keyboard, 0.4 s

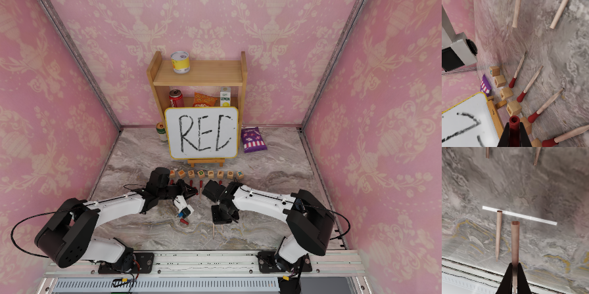R -1 817 264, -15 99 -4, 98 16 15, 5. L -120 785 380, 79 54 28, -48 84 -26, 10. Camera 874, 0 78 63, 100 1 0

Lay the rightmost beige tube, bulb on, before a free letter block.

R> d10 r11 w23 k2 q6 j9 x5 L> d39 f9 w5 e1 x4
